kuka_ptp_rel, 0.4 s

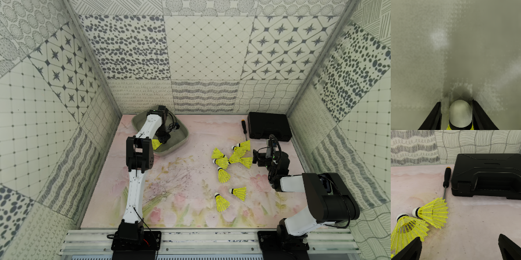R joints 0 91 23 45 -1 1, 396 -301 86, 92 2 -40, 2 -100 -1, 91. L joints -7 146 132 -69 -4 49, 520 257 21, 12 5 -99, -81 -57 -13, 36. Camera -106 62 878, 63 0 -77, 0 -100 0

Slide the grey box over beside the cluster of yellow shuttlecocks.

R: PTP_REL {A1 3.49, A2 -6.17, A3 7.18, A4 -20.67, A5 2.45, A6 -5.44}
R: GRIP(86.6)
L: PTP_REL {A1 -0.25, A2 -3.70, A3 0.89, A4 -2.38, A5 -0.40, A6 -0.33}
L: GRIP(36.3)
